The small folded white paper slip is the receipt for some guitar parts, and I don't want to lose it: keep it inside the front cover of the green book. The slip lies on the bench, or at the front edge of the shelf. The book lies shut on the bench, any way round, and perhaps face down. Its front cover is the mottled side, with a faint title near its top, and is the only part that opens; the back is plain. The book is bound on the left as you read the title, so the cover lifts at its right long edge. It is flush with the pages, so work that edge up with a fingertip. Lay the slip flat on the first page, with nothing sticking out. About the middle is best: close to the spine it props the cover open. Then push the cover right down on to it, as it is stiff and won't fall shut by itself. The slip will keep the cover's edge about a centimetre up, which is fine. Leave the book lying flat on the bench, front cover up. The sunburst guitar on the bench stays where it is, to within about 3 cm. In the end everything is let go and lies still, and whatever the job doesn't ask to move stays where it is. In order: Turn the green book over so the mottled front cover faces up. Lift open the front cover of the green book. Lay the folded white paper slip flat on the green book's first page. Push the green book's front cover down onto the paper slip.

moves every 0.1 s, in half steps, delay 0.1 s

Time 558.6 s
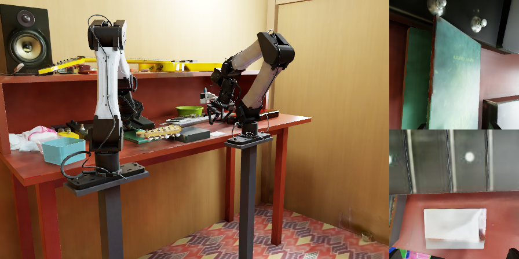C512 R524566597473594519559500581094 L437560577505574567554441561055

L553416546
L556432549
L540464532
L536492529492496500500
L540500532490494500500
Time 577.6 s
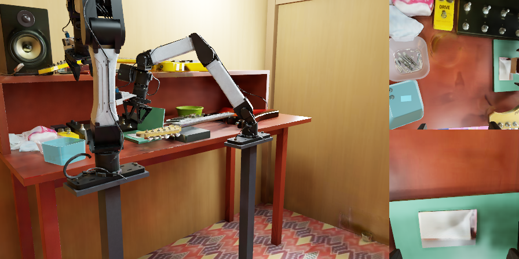C512 R436560574478597488437495577093 L406513526481587546570479568055

R498474501503502505500
R498478501
R498482501
R500484502
R498484501
R506468510501500504495
R512454517502500507495
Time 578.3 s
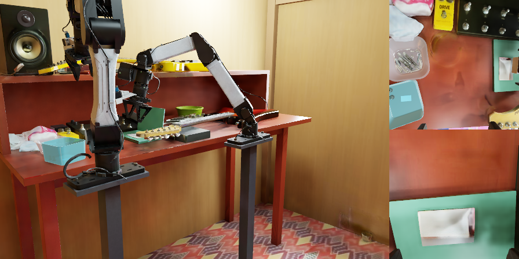C512 R436558574477597489438493578092 L406513526481587546570479568055

R519438525504500509492
R522432528504500509492
R527438533504500507492
R529448534503498505492
R529452532503498503492
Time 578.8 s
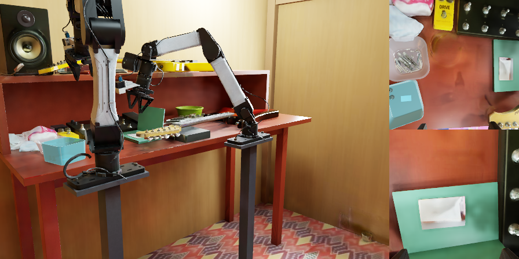C512 R439547578471595491439488578079 L406513526481587546570479568055

R529450532503496503492
R531450532505496505492
R533452535504496507492
R548464547503496505492
R564484557501496502492
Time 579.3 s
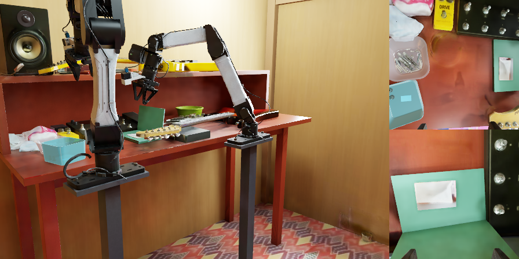C512 R444538584467594494440483578065 L406513526481587546570479568055

R555502544499496498492
R552520539499494498492
R548528538498494500492
R549544535496492501492
R540546540497494503492
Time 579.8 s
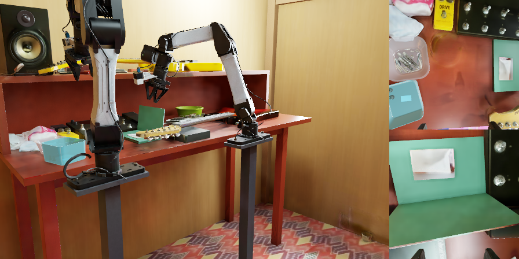C512 R457543594471595494440486579050 L406513526481587546570479568055

R515550524500494508492
R496552507500492508492
R479546493500492508492
R468538486500494510492
R452522468500494508492
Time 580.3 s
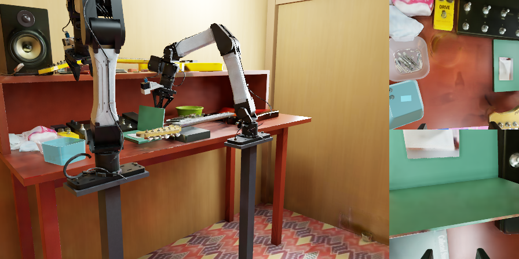C512 R459551597469595495440485578036 L406513526481587546570479568055

R445514454497496503492
R437512446498498501492
R432514451498502500492
R437526454498504500492
R439534456499506498492
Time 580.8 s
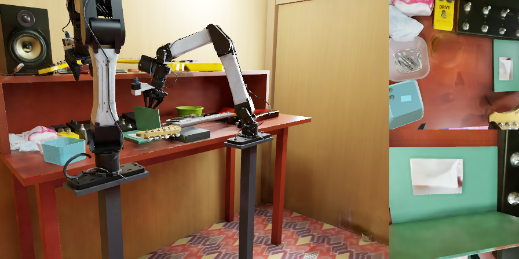C512 R448552585467594493436483575022 L406513526481587546570479568055

R442548459499506498492
R441556463499506498492
R446566468498506500493
R450570476500506500494
R462556487500506502495
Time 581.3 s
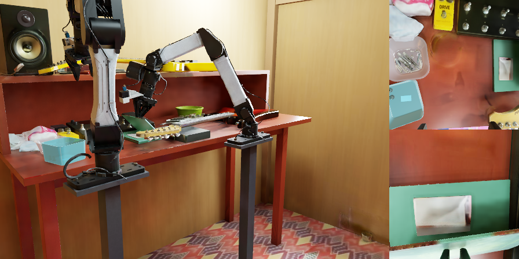C512 R439560576469595493437485576008 L406513526481587546570479568055

R469554492501504502495
R474552496
R481558495
R489564495
R497562497
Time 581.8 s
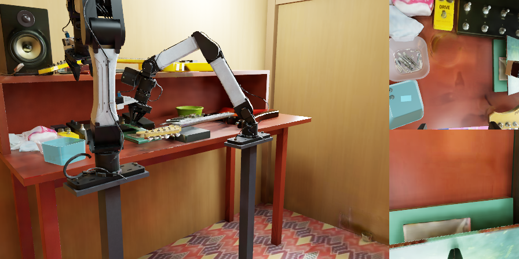C512 R434566574466594494438483577000 L406513526481587546570479568055

R500556502
R501552502
R501552502
R503552503
R503554503499502494500
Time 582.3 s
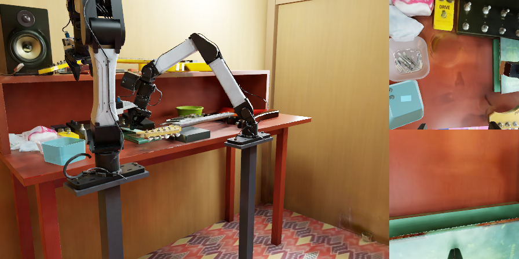C512 R434570574465594494438482577000 L406513526481587546570479568055

R504550501499502494500
R506544501499502494500
R506540501
R506536501
R506536501
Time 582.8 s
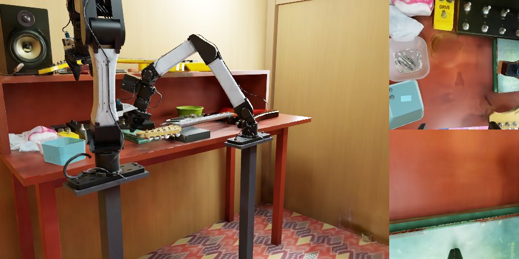C512 R434571575465594494439482577000 L406513526481587546570479568055

R506536501499500494500
R506536501499500494500
R506536501499500494500
R506536501499500494500
R506536501499500494500
R508532500
R508520500
R508520500
R508518500
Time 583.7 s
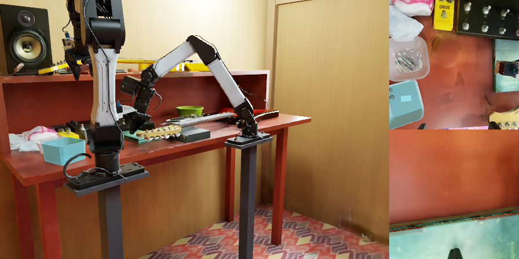C512 R434573575466594494439483577000 L406513526481587546570479568055

R508496500
R508472500
R518446500499500496512
R527420498499500496512
R535394498500500500528
R540368497501500504520
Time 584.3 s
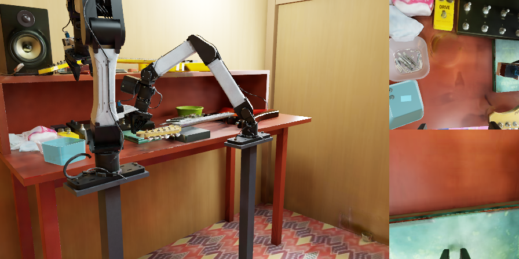C512 R437572574471595493438486577016 L406513526481587546570479568055

R542352498500500508530
R544356498500500508520
R535396498501500504511
R527434498
R516462500
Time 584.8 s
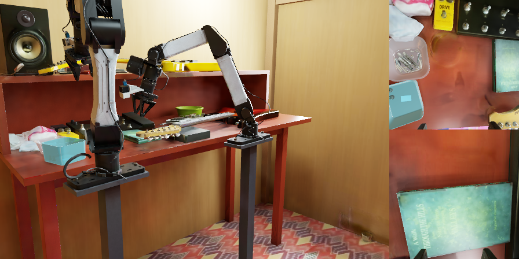C512 R443552573468595494438484577049 L406513526481587546570479568055

R512470503
R507468504
R503468505
R503468505
R503468505
R503468505
R503468505
R501468504
R503468505
R501468502
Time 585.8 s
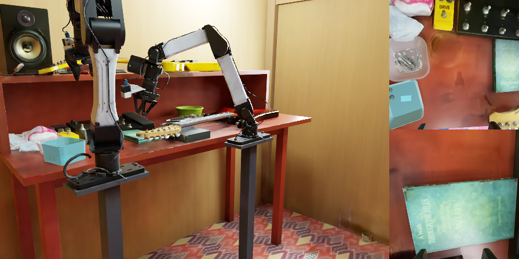C512 R444552573471595493438486577049 L406513526481587546570479568055

R500466502501500506500
R500466502501500506500
R499466504501500506500
R497466503501500506500
R498466501500500508500
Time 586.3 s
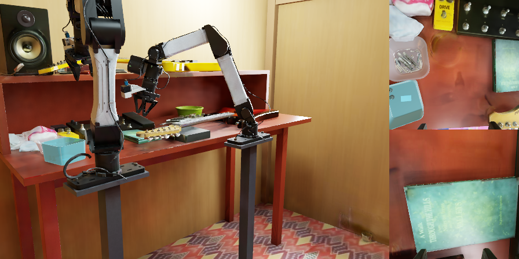C512 R445552573471595493438487577049 L406513526481587546570479568055

R498468501500500508500
R498470501501500506500
R498470501501500506500
R498470501501500506500
R498470501501500506500
R498470501501500506500
R500472502501500506500
R500478502
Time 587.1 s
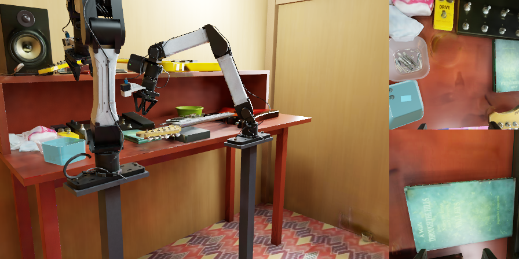C512 R444550573470595493438486577049 L406513526481587546570479568055

R500488500
hold
hold
hold
hold
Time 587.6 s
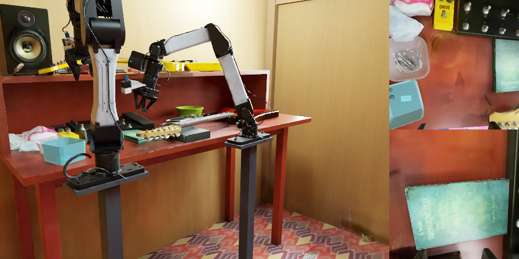C512 R444548573468595494438484577049 L406513526481587546570479568055

hold
hold
hold
hold
hold
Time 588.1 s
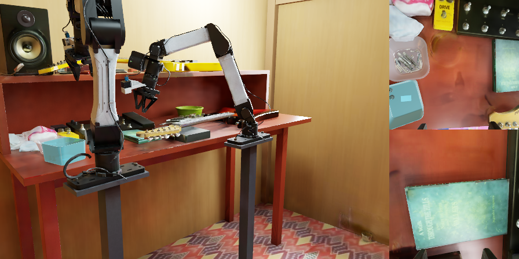C512 R444548573468595494438484577049 L406513526481587546570479568055

hold
hold
hold
hold
hold
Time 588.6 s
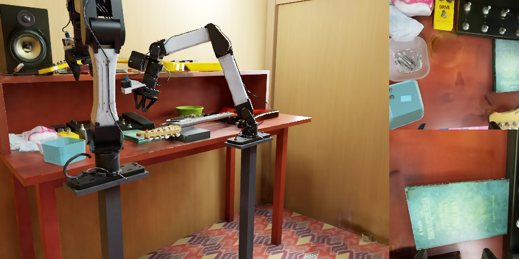C512 R444548573468595494438484577049 L406513526481587546570479568055

done
